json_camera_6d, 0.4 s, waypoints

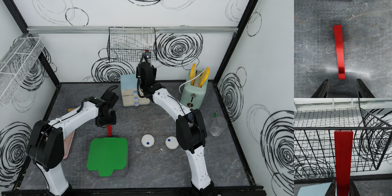R -5 -181 925, -1 -66 75, 100 5 6, 18. L -215 134 925, -6 42 91, 99 -10 11, 44. Camera 895, 1 -63 -77
{"right": {"position": [-0.005, -0.181, 0.925], "rotation": [0.075, -0.751, -0.657, 0.997, 0.049, 0.057], "gripper": 0.018}, "left": {"position": [-0.215, 0.134, 0.925], "rotation": [-0.134, -0.904, 0.407, 0.989, -0.095, 0.113], "gripper": 0.044}}

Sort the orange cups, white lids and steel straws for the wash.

{"right": {"position": [-0.005, -0.184, 0.921], "rotation": [0.077, -0.743, -0.665, 0.997, 0.046, 0.064], "gripper": 0.000}, "left": {"position": [-0.223, 0.131, 0.944], "rotation": [-0.185, -0.896, 0.405, 0.980, -0.140, 0.138], "gripper": 0.045}}
